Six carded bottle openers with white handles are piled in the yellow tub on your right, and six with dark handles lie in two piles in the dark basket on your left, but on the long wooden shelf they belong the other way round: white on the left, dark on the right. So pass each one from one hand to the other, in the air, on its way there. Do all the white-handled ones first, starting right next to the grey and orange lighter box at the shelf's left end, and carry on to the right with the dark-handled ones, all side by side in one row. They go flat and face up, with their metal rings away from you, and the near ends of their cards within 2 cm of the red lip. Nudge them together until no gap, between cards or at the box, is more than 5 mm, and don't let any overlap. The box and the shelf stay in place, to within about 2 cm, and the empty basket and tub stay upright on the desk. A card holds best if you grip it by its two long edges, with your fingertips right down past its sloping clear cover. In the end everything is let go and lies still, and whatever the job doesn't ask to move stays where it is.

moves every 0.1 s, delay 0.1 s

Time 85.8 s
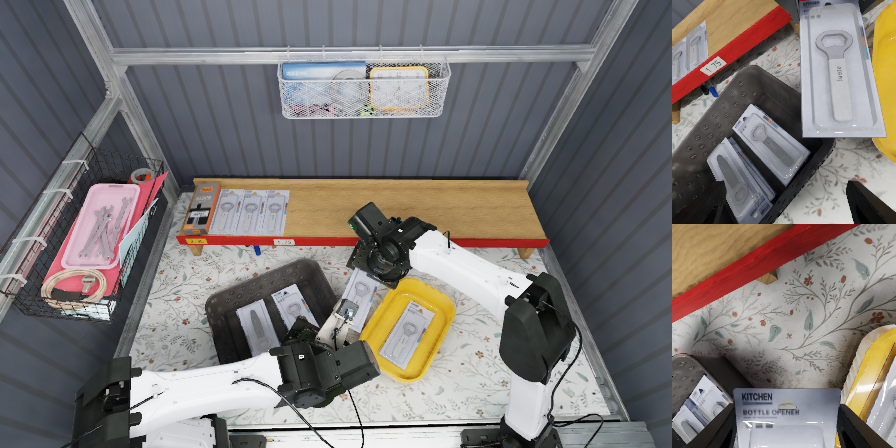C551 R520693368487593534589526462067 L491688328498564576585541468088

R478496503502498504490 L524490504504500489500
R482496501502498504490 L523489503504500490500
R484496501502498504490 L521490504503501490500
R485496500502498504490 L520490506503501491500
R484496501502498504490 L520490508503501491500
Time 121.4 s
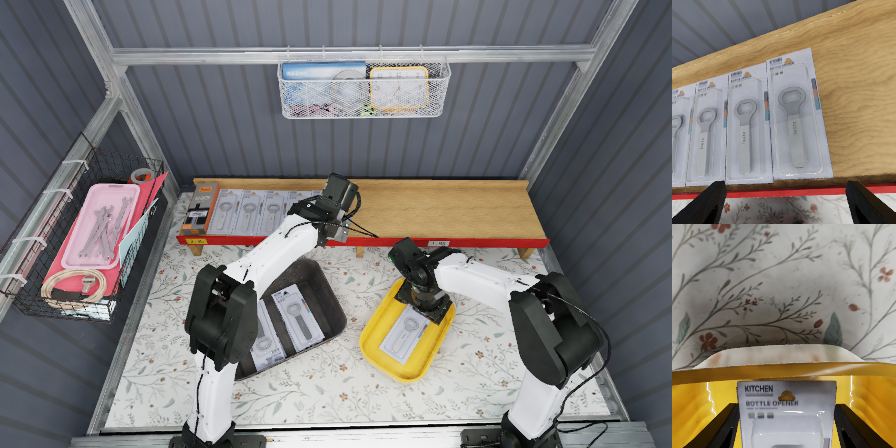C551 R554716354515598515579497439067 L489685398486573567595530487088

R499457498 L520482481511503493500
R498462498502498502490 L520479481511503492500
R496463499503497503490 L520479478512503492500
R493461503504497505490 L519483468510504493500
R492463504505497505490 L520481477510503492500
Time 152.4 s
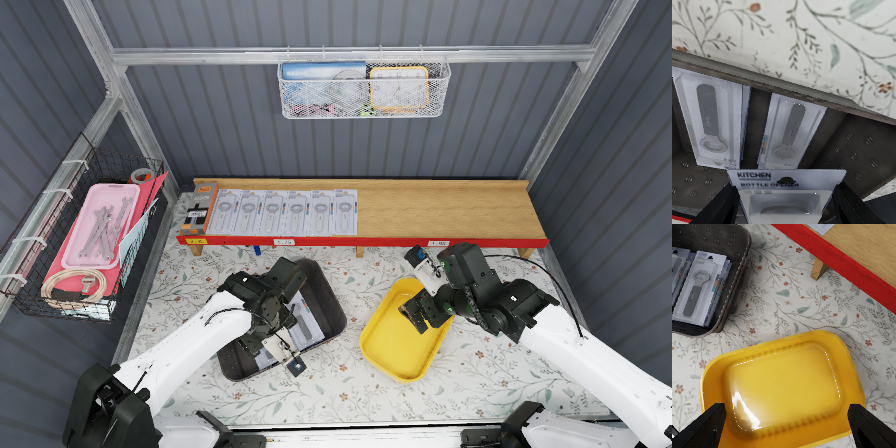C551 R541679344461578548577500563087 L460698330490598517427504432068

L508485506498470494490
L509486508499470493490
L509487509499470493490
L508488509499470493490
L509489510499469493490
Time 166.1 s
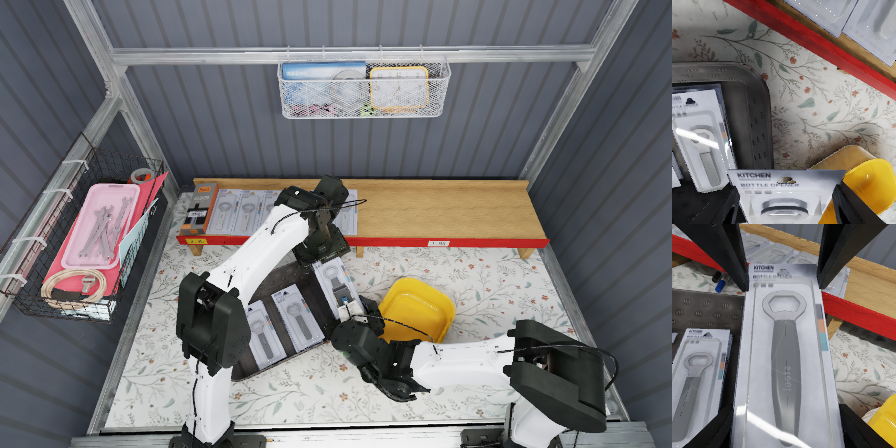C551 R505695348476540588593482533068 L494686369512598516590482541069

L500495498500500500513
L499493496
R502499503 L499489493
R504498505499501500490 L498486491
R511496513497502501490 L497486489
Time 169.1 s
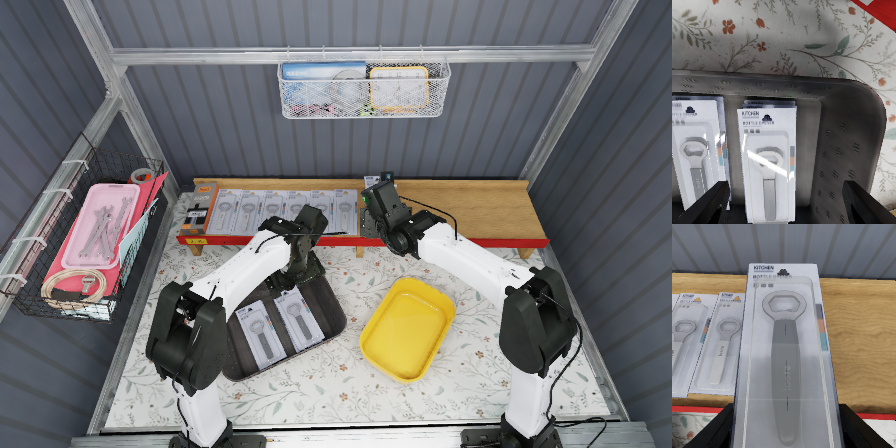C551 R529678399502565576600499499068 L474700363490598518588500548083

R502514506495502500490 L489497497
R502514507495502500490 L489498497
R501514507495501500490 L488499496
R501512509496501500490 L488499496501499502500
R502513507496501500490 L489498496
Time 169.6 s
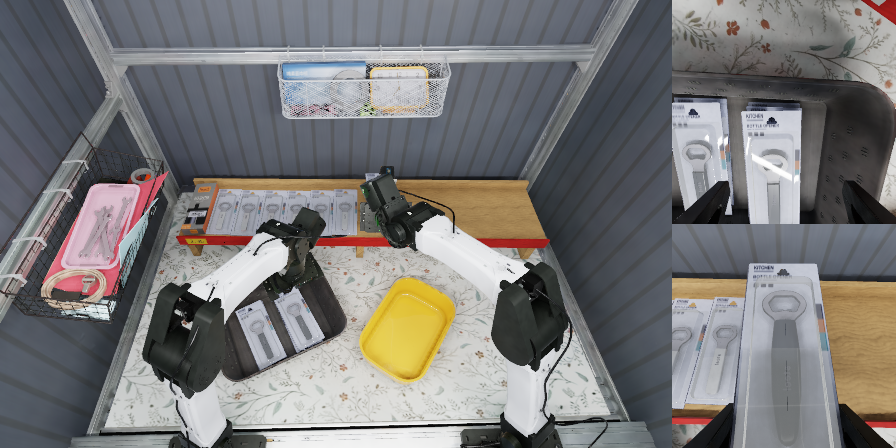C551 R530678402503566575600499497068 L473701362490598519588500548083

R501513504496501500490 L490497496
R501514502496501500490 L491497495
R500514501497500500490 L491496496
R500514501497500500490 L491496496
R500514501497500500490 L493496497
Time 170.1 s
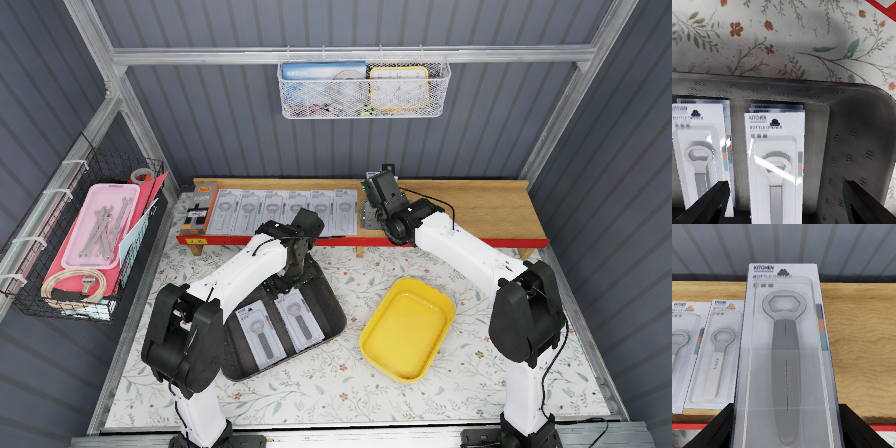C551 R530678403503567574600499497068 L472701362489598519587500549083

R500513501 L495498497
R500510501 L498500498
R500505500 L499502498
L499502498
L499501498
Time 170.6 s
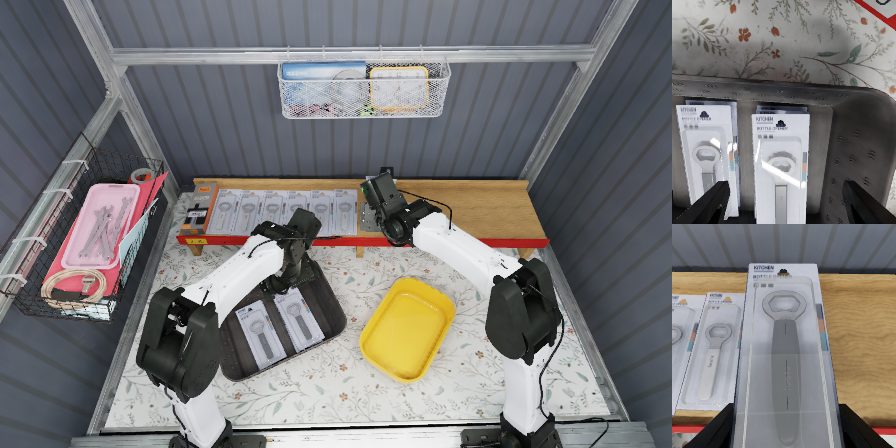C551 R530681403503569572600499497068 L470700362488597520587500549083

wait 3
R502503504
R503507508500501500490
R503512511501502500490
R500517514501503500490
R496520512502503500490
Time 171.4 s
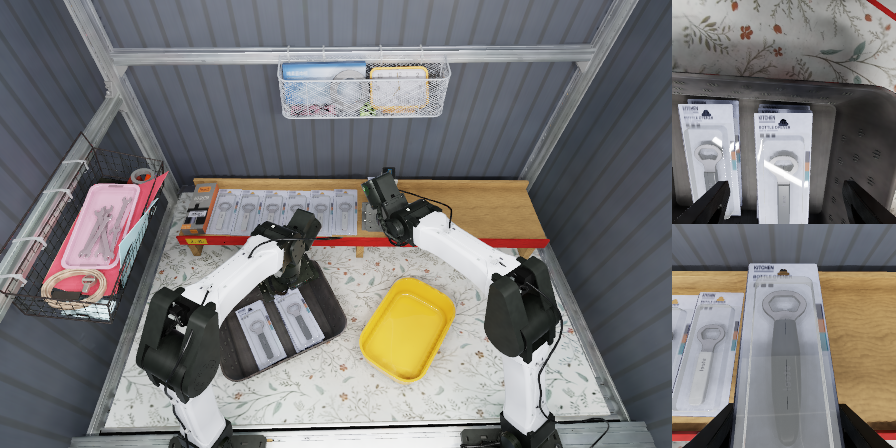C551 R531684404504570572600499495068 L470700361488597520587501549083

R494521511503503500490
R493519509504503500490
R492518506504503500490
R493516504504503500490
R493514503503502499490
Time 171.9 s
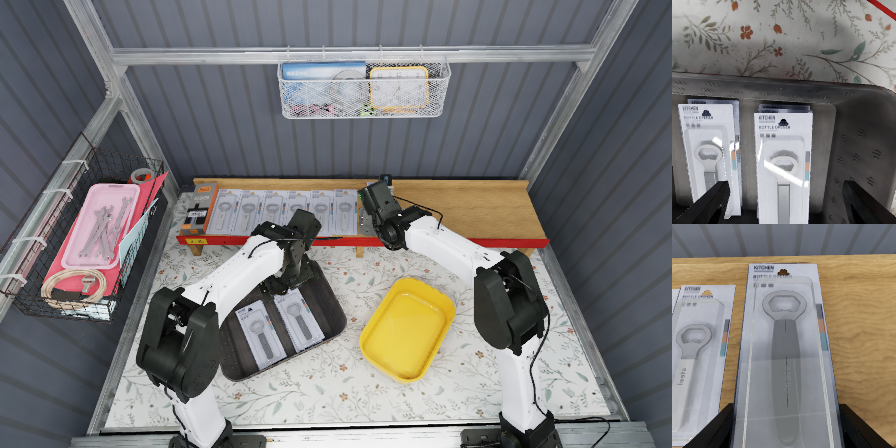C551 R530692407506570572600499492068 L470700361488597520587501549083

R492511501503501499490
R491509501
R492508500
R492509500
R493510499
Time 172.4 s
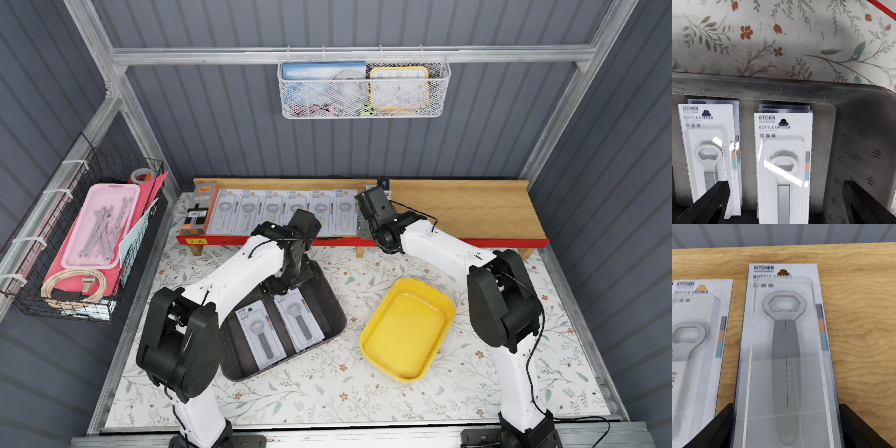C551 R529696408507569572600500491068 L470700361488597520587501549083

R492511499
R493509498
R494506499
R495504499
R496503499
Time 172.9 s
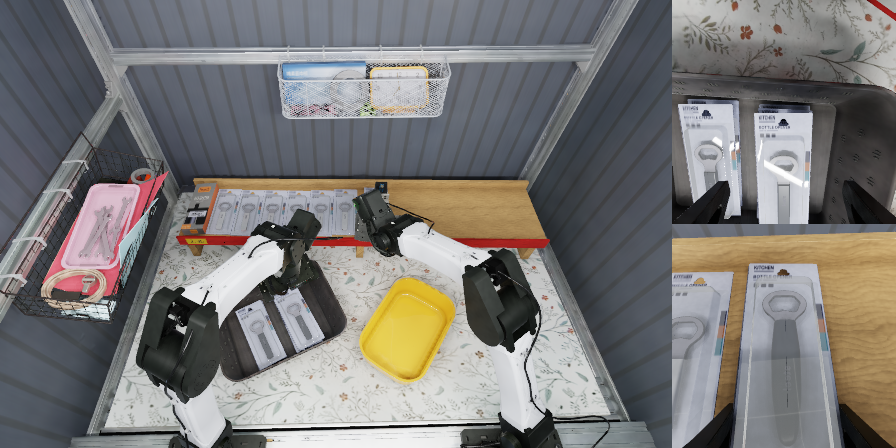C551 R528698408507569572600500491068 L470700361488597520587501549083

R496503499
R496503498
R496503498
R498502499
hold
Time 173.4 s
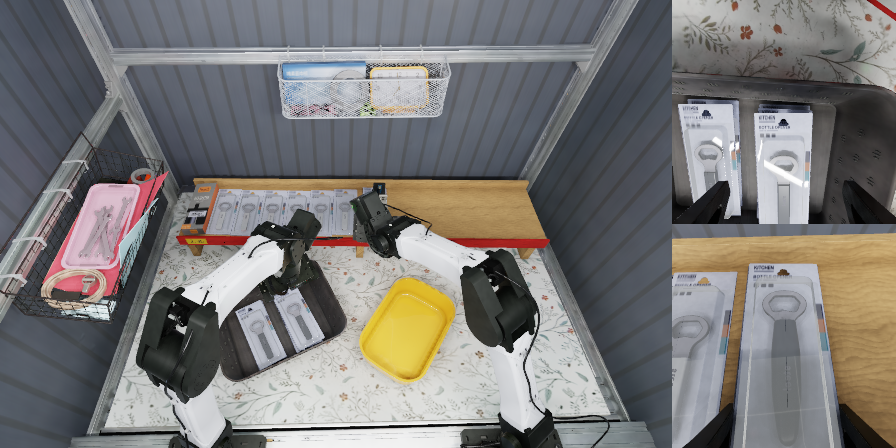C551 R527699408507568573600499491068 L470700361488597520587501549083

R501502500
R501502500
R501502499
R501502499
R501502499
R501502499
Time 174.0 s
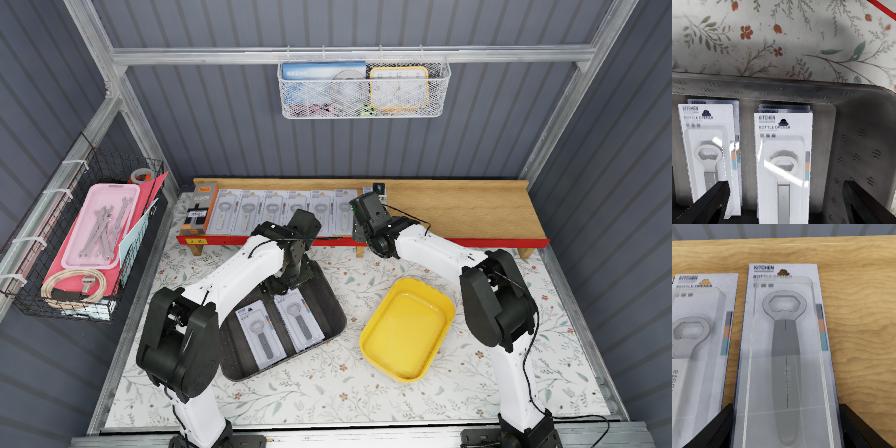C551 R527699408507567574600499491068 L470700361488597520587501549083

R501502499
R501502499
R501502499
R501502499
hold
R501502499
R501502499
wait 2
R501502499
hold
R501501499499500500514 L499504501
R501501499499500500509 L498507502
R501495501499499503506 L496516504
R501489503499497506500 L494524504
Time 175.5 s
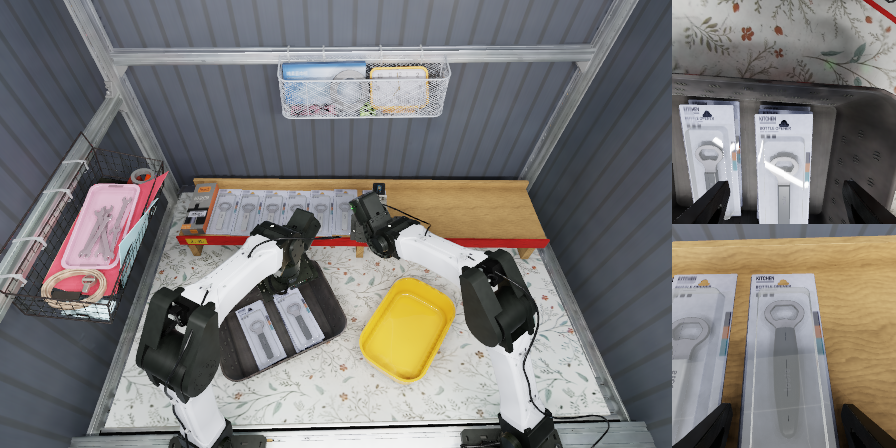C551 R527699408508567574600499491077 L469700362488597520587501549083

R502487510500497511500 L494535504
R503486516500497515500 L495540504
R505485524501498517500 L498540505
R505486530501498517500 L500539505498502501500
R502489529501498514500 L500535504498502501500
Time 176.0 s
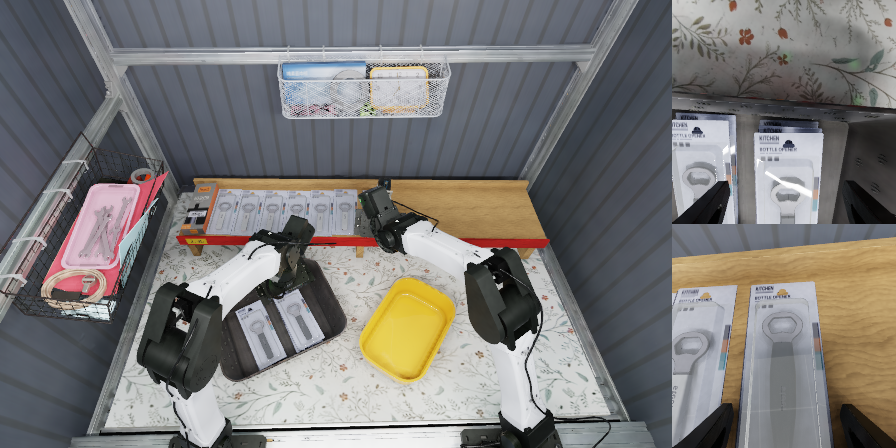C551 R529698412500568573599508492076 L467708364488597521587500550083

R497492528502498511500 L500532503
R488493519502498508500 L499529501
R483494513502498506500 L498526499497501501500
R482494509501499504500 L499522498497501501500
R483495506501499504500 L499519496496501501500
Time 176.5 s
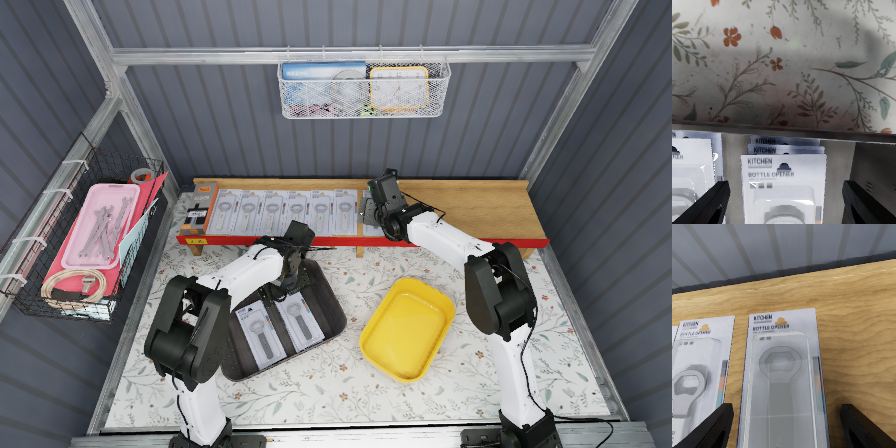C551 R529697420494567574598517492076 L467714366488597522587499549083

R486495503500499503500 L499518495496501501500
R485495501500499503500 L499517494496501501500
R482495501500498503500 L498517494496501501500
R482495500501498503500 L498517493496501501500
R482495500501498503500 L498515494496501501500
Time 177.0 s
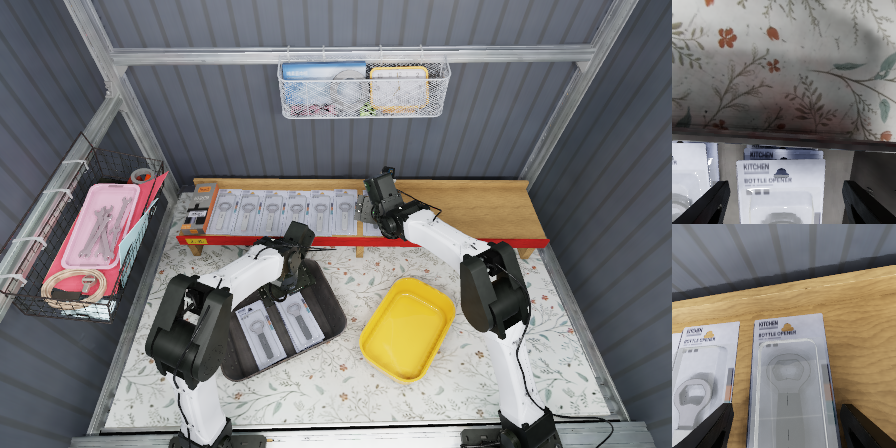C551 R528697421495567574598517491076 L467716366488597522587499549083

R482495500500498503500 L499508496
R483495500500498503500 L500502499
R484495500500498503500
R486496499500498503500
R487496499500498503500
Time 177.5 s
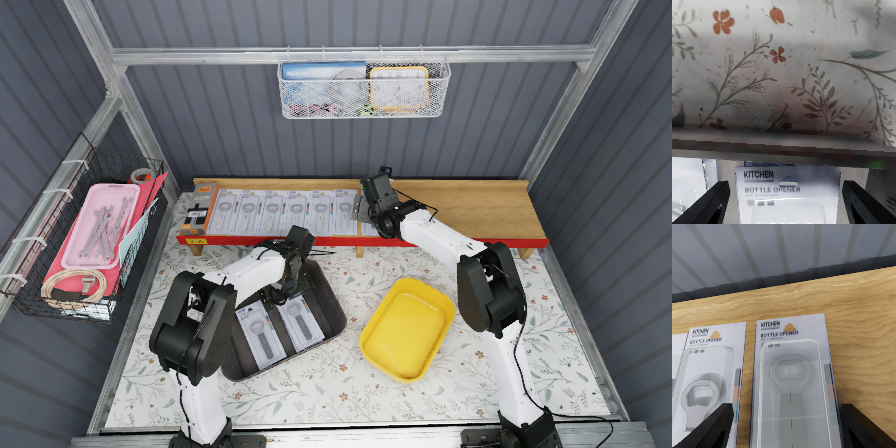C551 R526697421495567574598517491076 L467719365488597519588501548083

R487496499500498503500
R487496499500498503500
R488496499500498503500
R492496499500498502500
R496497500
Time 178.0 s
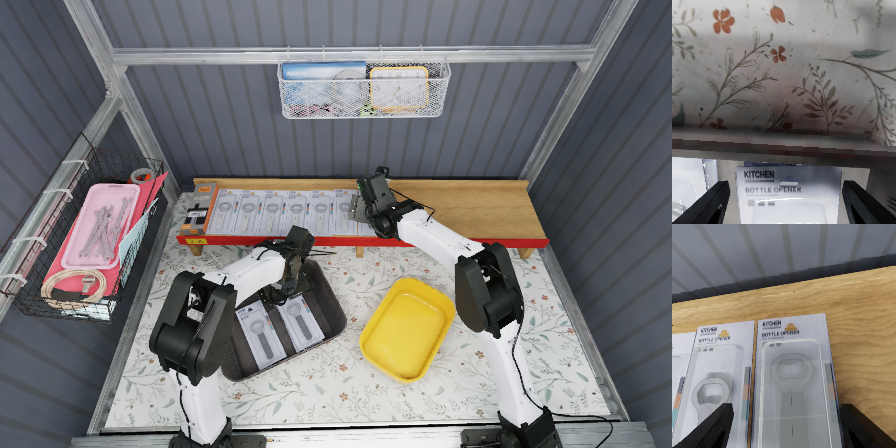C551 R524697421494567574598518492076 L467719365488597519588501548083

R499497501
R500498501
R500498501
R500498501
R500498501
R500498501
R500498501
R500498501
R500498501
R500498501
R500498501
R500498501
R500498501
R500498501
R500498501
R500498501
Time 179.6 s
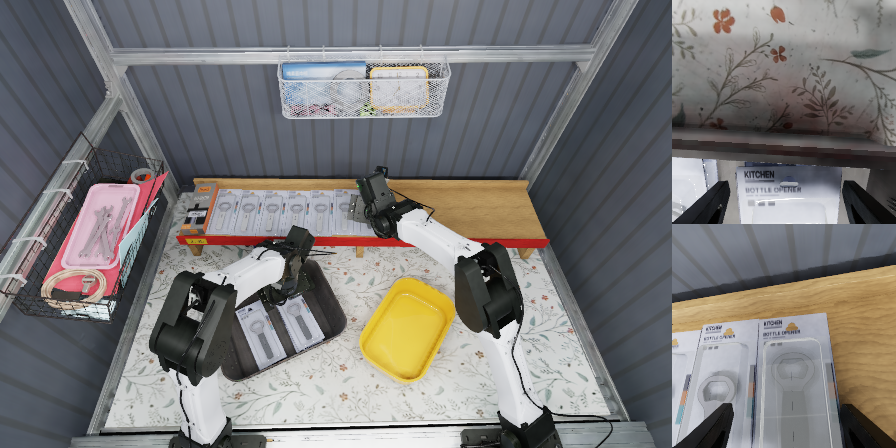C551 R523696421493567574598519492076 L467719365488597519588501548083

R505495501501500500513 L500499501500500500470
R509492501501500500513 L501499501500500500470
R512481501501501500508 L500499501500500500484
R515470500 L501499501500500500487
R517460499502500498500 L501497501500500500487
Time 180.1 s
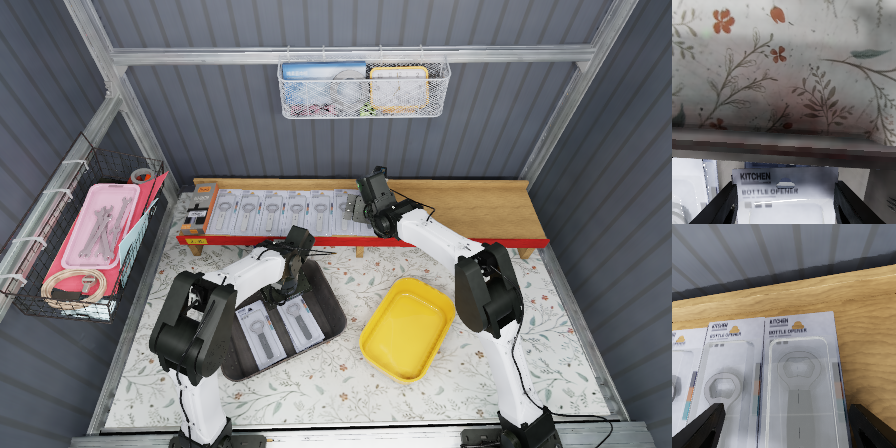C551 R522696421490568573598521494088 L467719365488597519588501548067

R517452498503499497500 L501494501500500500487
R516449489504497495500 L500484501
R517448481505496495500 L501473501
R519454469506493493500 L501462502
R520465459506491492500 L501457502
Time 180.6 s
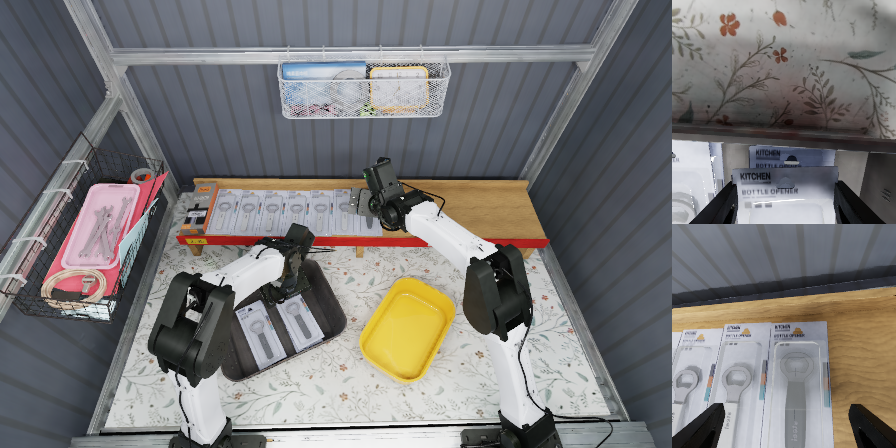C551 R524687418487568572598519500088 L467715365488597519588502548067

R516476468505493492500 L500468499
R513480470507492493500 L500477496499499500490
R511483469508490492500 L499484495498498500490
R512487461507489492500 L500484496
R508481459509487492500 L504481500501496498490
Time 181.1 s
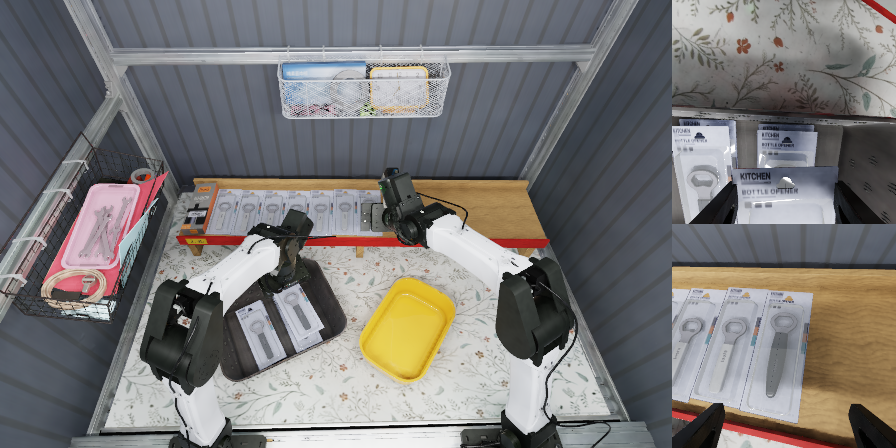C551 R530685403484570570599511512088 L467705366488597520588501548067

R505477460511486492500 L506480502502496497490
R504480462511486492500 L507482502502495497490
R502483461510486492500 L511482503503495496490
R502486460510485491500 L514483504503494496490
R502488462509486491500 L515485504503494496490
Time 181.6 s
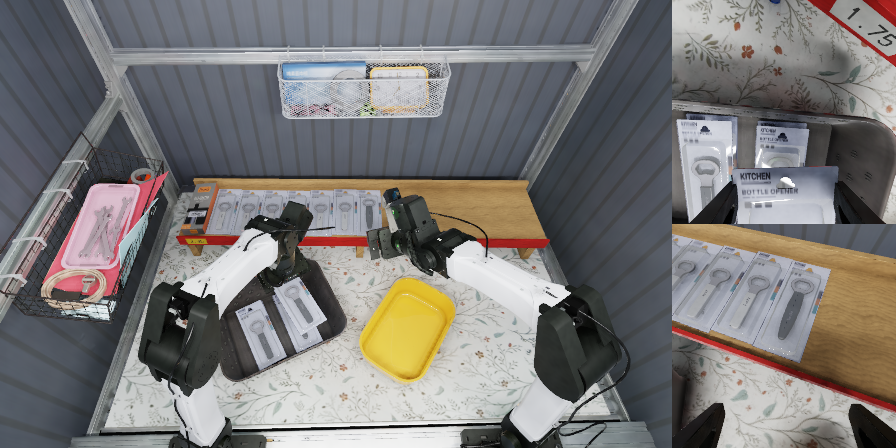C551 R531683386476568569595502531088 L467699367489597521585498553067

R499488461509486491500 L519486505503494495490
R497488461509486491500 L521489506503494495490
R497491461508487491500 L521492506502494495490
R496493460508488491500 L523495507502494495490
R496494460507489491500 L524499507502493495490
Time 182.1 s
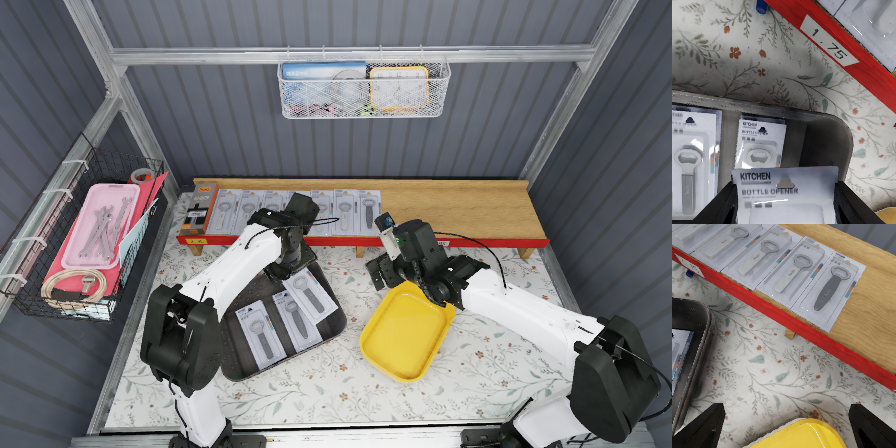C551 R527681370467567567586492551088 L473693369493596526581490558067

R497497459507489490500 L525503508501493495490
R498498461507491490500 L527505509501492495490
R500501466506493490500 L527506511501492495490
R502503472505496491500 L526506510502493495490
R506503482504499492500 L522506508501494496490
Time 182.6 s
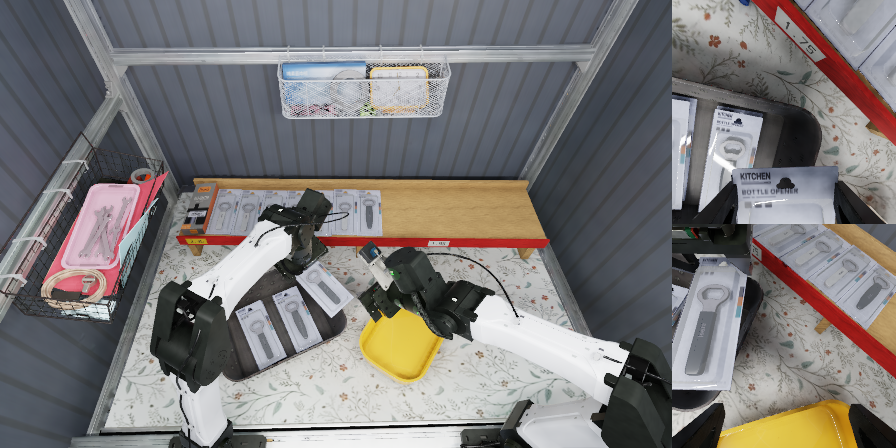C551 R520680354459566563574484565088 L480691372496596529575483564067

R508504487504500493500 L521506509501495496490
R508504491504501494500 L522505511502495497490
R507504491504501495500 L522506510502496497490
R506503493504501495500 L520507509501496497490
R507502494505502496500 L518507509501497498490
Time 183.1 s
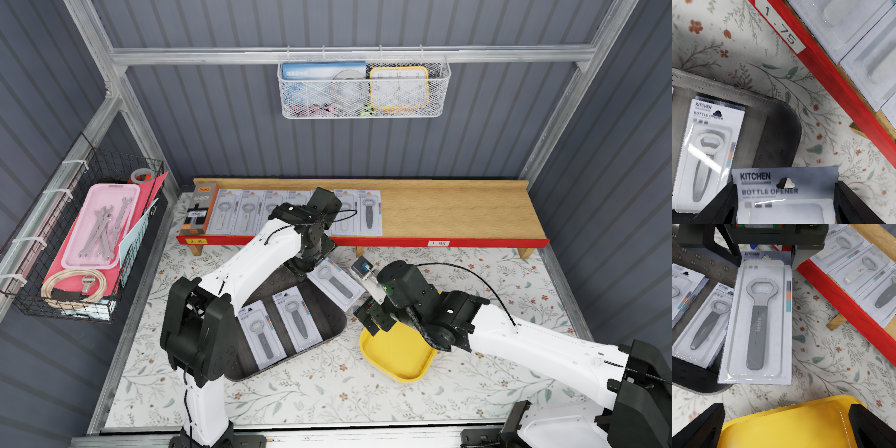C551 R517682348459568561570480569088 L485691374499595531571479567067

R508500497505502496500 L514506508501497498490
R508502500504502496500 L515506507
R506501504505502497500 L515506506501498499490
R505503505505502497500 L517507507
R504503505505502497500 L514507506
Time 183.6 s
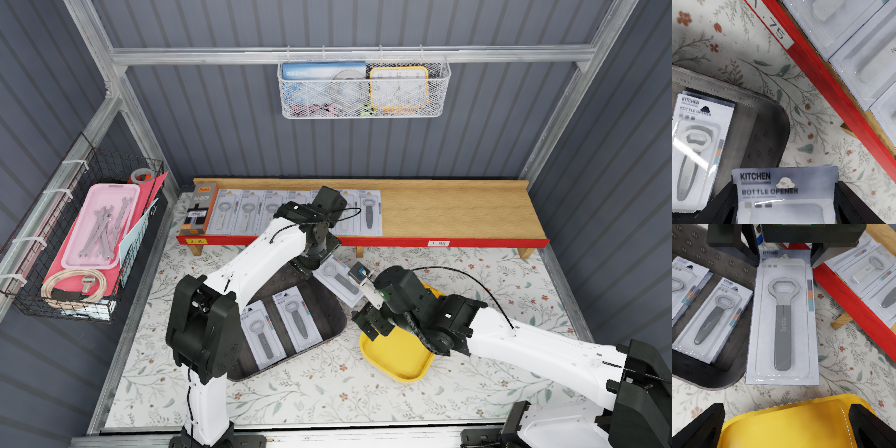C551 R516683347459568561568478570088 L488691375500595532568477569067

R505503504504503497500 L511507506
R507503503504503497500 L508507505
R507502503504503497500 L508507504
R507501503504503498500 L507507504
R507501503504503498500 L507507504
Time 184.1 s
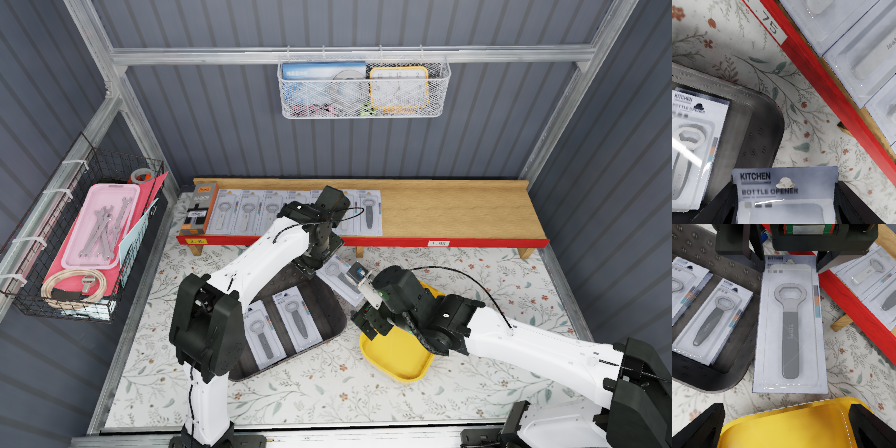C551 R516684347459568561568477570088 L489692376500595532568476570067

R506501502503502498500 L506506503
R504498502502502499500 L504503503
R502496501 L502500502
R501496501 L500498502
R500497500
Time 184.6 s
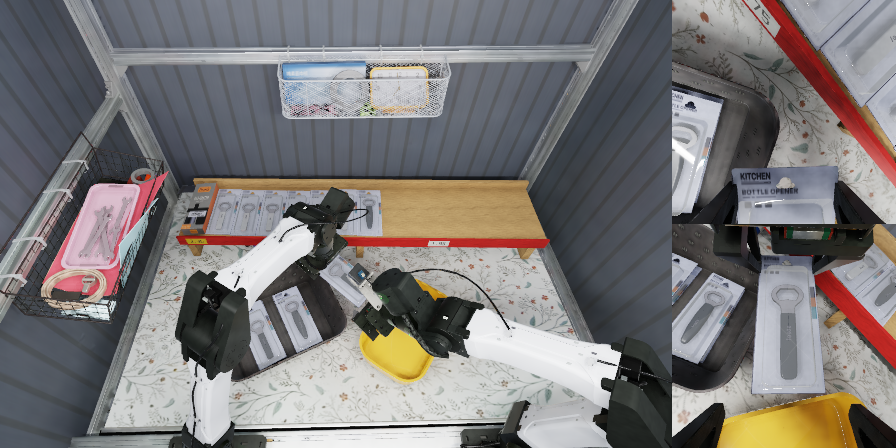C551 R517685348462567564568474568088 L491693376499595532568477570067

R500497500
R500497500
R500497500
hold
hold
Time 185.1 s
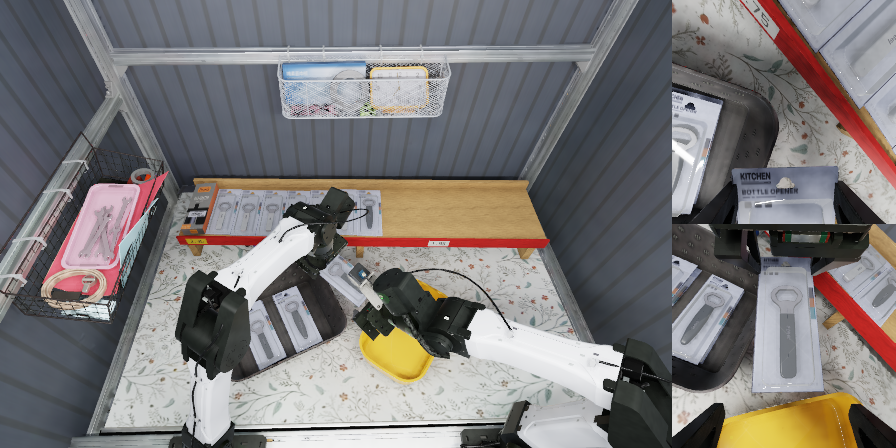C551 R518684348462567564569474568088 L491693377499595532568477570067

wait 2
R498503504
R495506508499499501500
R491511514498499502500
R489516518498499502500
R488517519498499502500
R490509513499498502500
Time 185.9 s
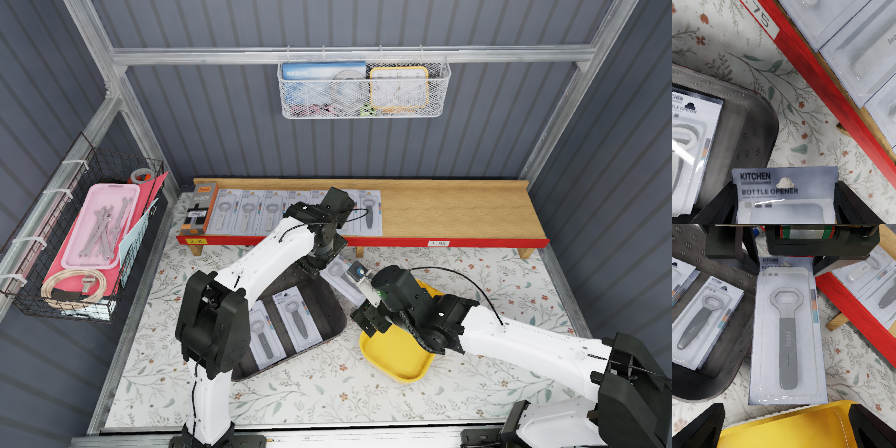C551 R516687351461567563569476568088 L491693377499595532568477570067

R489505511500498502500
R490504511
R490506512
R492506512
R492505512
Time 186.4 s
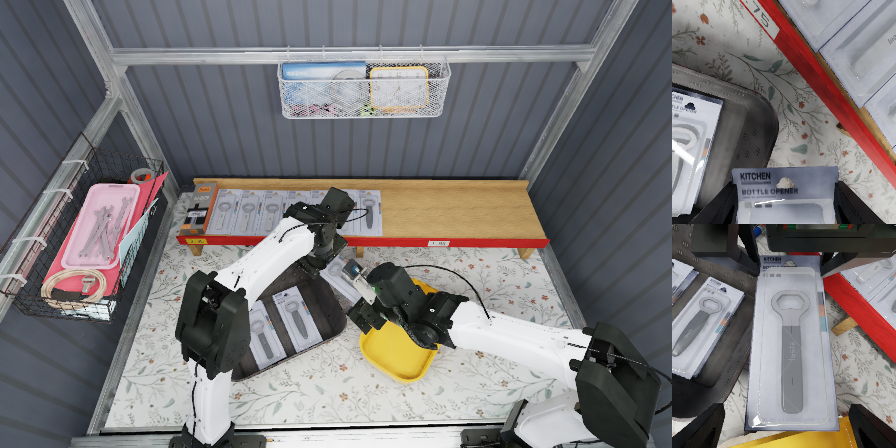C551 R514690353460568562568477569088 L491693377499595532568477570067

R491504512
R491505513
R493504510
R495502509
R496500507
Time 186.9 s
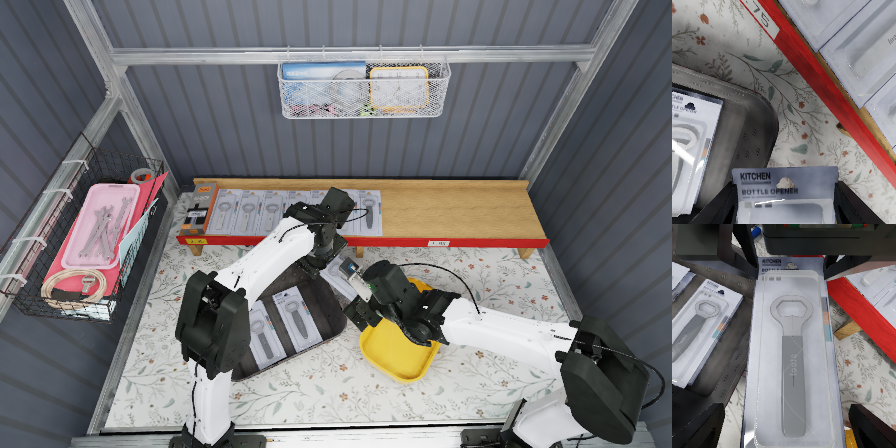C551 R512692355460567562568477570088 L491693377499595532568477570067

R496501506
R497501506
R497502506
R498502505
R498501503
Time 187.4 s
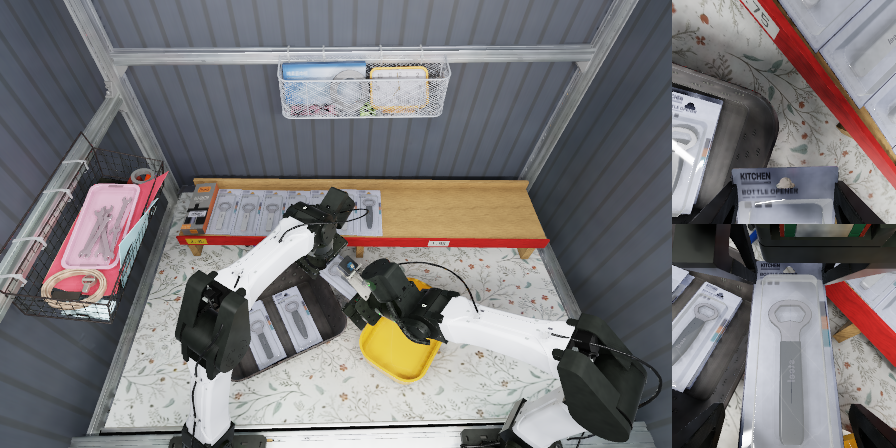C551 R511692356459567562568477569088 L491693377499595532568477570067

hold
hold
hold
hold
hold
R501501500500500500466
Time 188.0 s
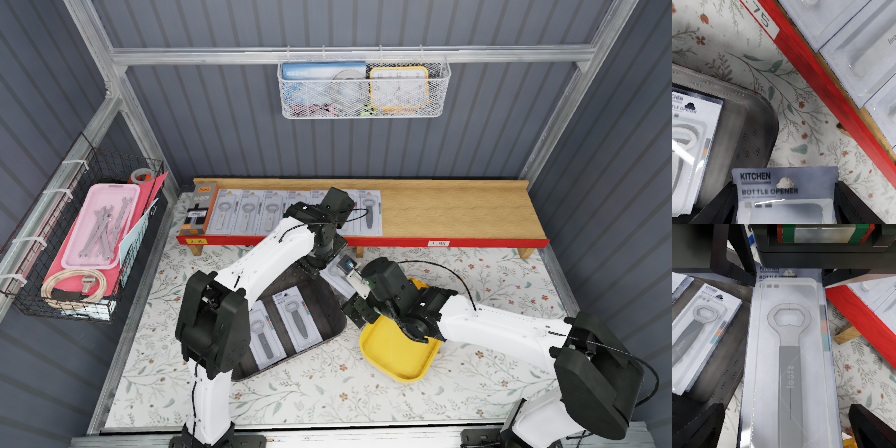C551 R511692357459567562568477570088 L491693377499595532568477570067

R501501500500500500466
R501501500500500500481
R500501499500500500488
R500501499500500500488
R500501499500500500488
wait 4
L501500500500499499517
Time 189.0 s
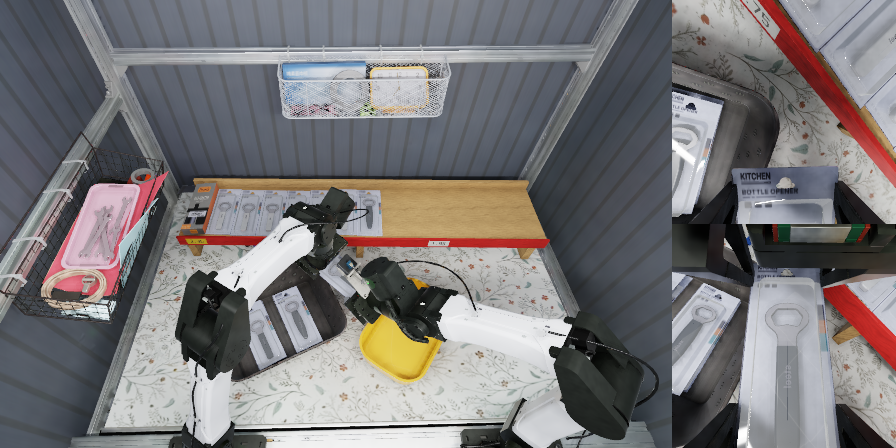C551 R511692357459567562568477569067 L491693377499595532568477570067

L500499500500499499517
L500495499500500499513
L500492499
R503501503499501500490 L499486497
R506500506499502500490 L498481496
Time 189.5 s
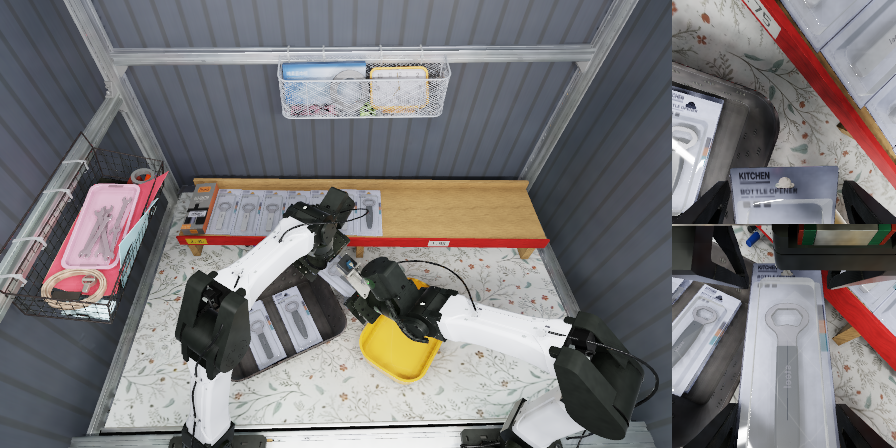C551 R511692357459567562568477570067 L491693377499595532568477570083

R513498516499506501490 L496481495
R520496526499510502490 L494483493
R525494534498514503490 L491488491499502501500
R525490538498517505490 L489491490
R519487534498515505490 L489495491499502502500
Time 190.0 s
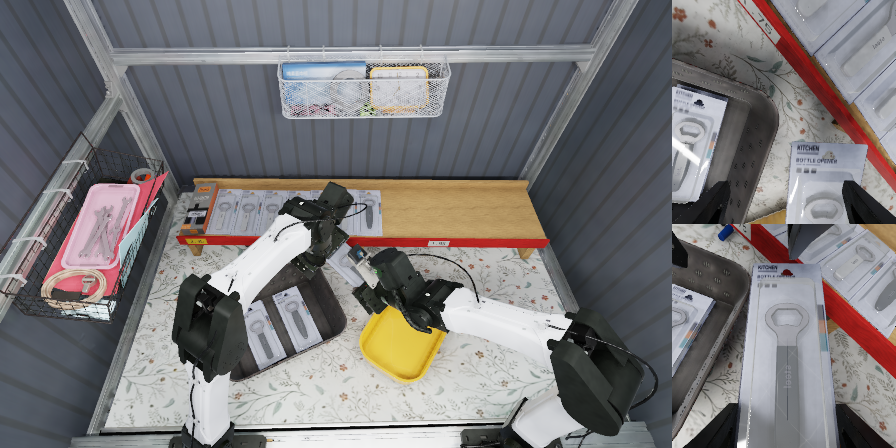C551 R518693365465567565575479563067 L490688375500595533567476570083

R520487533498516505490 L483501489498504503500
R523490533497518505490 L477505486497505504500
R521493528497516504490 L478506488497505504500
R524493530496519504490 L476506488497506503500
R526491532496520504490 L474508487497507503500
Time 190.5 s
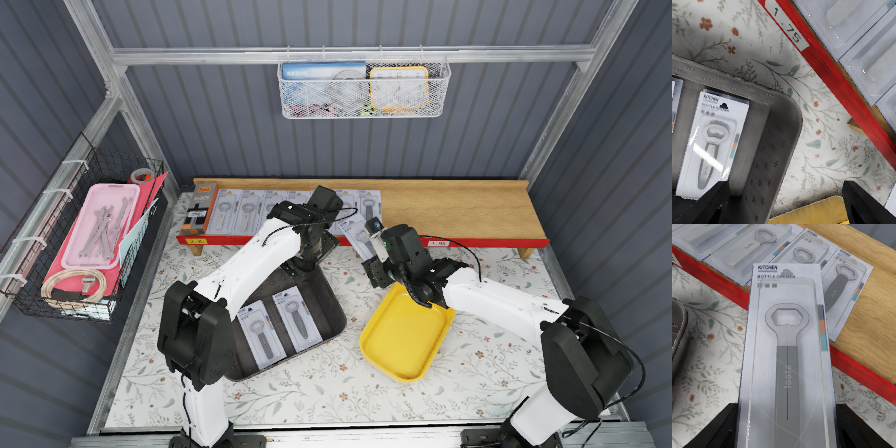C551 R525690377473566570587486547067 L484688371498595531569479569083

R522491527497518503490 L477508487497507503500
R526491529497519503490 L475509486497508504500
R527493529496520503490 L474510486497510504500
R525495527497518503490 L477511487497509504500
R528495529497519503490 L473512486497509505500
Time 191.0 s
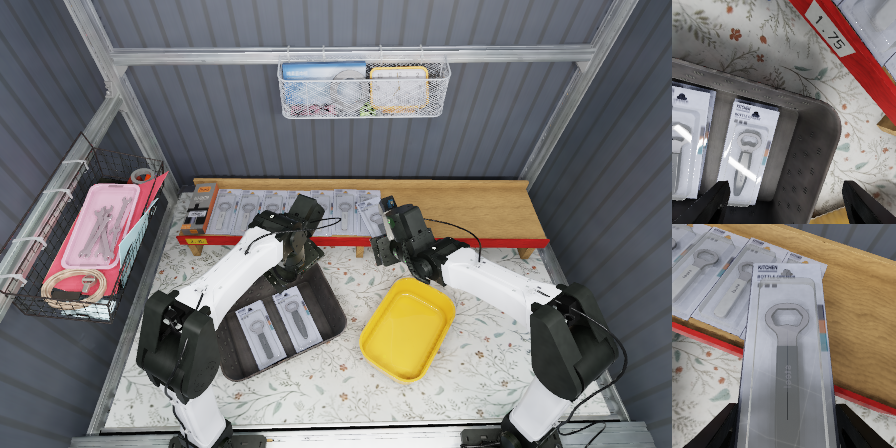C551 R533687389484567572596492528067 L474691366495596527574485565083

R529496530496519503490 L472512486497511505500
R523496525497516502490 L477511487497509504500
R523498525497515502490 L474511487497510505500
R522502522497515501490 L472513485497511505500
R519506523497514501490 L467516481496511506500
